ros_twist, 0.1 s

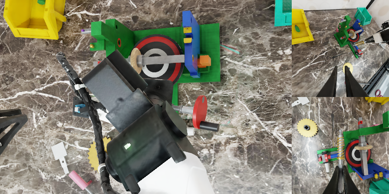R 325 -5 137, 19 36 -91, 98 -11 16, 12. L 295 216 202, 50 -51 -71, -47 -84 27, 18. Camera 299 -189 692, 7 32 -95, 3 -95 -32

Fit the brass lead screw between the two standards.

right_twist: {linear: {x: 0.113, y: -0.061, z: 0.058}, angular: {x: -0.01, y: -0.08, z: 0.12}}
right_gripper: {position: 0.000}
left_twist: {linear: {x: 0.000, y: 0.000, z: 0.000}, angular: {x: 0.00, y: 0.00, z: 0.00}}
left_gripper: {position: 0.018}
